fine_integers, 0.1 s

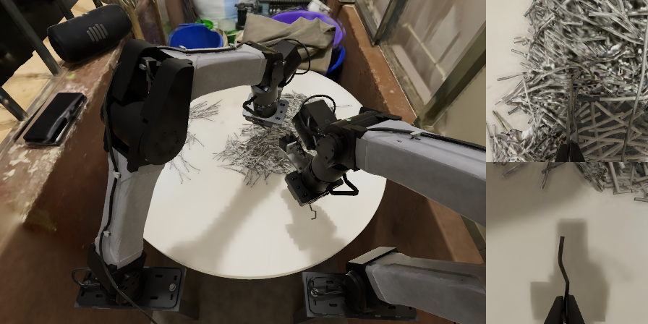R 194 -128 76, 15 13 -98, 50 -87 -3, 4. L 407 -52 82, 30 -9 -95, -32 -95 -1, 4. Camera -79 -12 578, 58 3 -81, 4 -100 -2
19417,-12772,7613,-29454,-7799,-2780,419,40662,-5227,8204,30196,-4996,4858,386

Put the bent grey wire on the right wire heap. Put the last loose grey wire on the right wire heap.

19582,-14750,8529,-30329,-5729,-3076,0,41181,-8494,9033,29688,-7015,4428,0
